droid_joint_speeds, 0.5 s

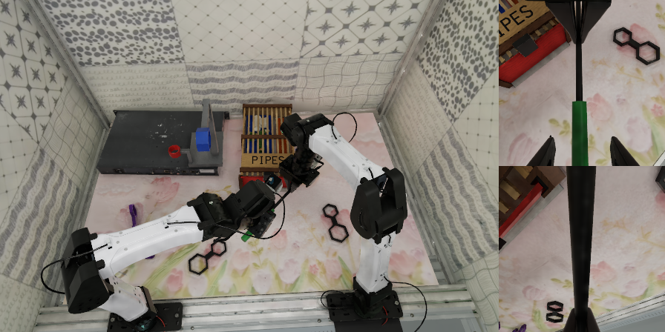R joints 24 111 101 -83 -12 67, 313 -130 140, -14 17 -98, -69 -72 -3, 8. L joints -64 87 74 -40 -13 -14, 213 -38 191, 44 -43 -79, -70 -71 0, 46. Camera -138 5 928, 57 -1 -82, -5 -100 -2

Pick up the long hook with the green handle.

[0.00, -0.01, 0.00, 0.00, 0.00, 0.00, 1.00, 0.04, 0.12, 0.01, 0.16, 0.02, 0.02, 0.56]
